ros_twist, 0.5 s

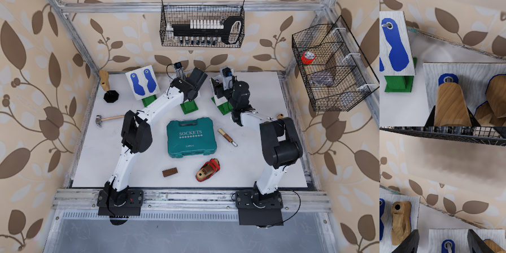R 514 -135 230, 90 43 -9, 43 -90 9, 57. L 515 51 185, 74 33 -59, 41 -91 -1, 29. Camera -122 -27 947, 47 3 -88, 1 -100 -2

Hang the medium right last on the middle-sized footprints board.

right_twist: {linear: {x: 0.000, y: 0.000, z: 0.000}, angular: {x: 0.00, y: 0.00, z: 0.00}}
right_gripper: {position: 0.058}
left_twist: {linear: {x: 0.001, y: 0.001, z: -0.002}, angular: {x: 0.00, y: 0.00, z: 0.00}}
left_gripper: {position: 0.000}
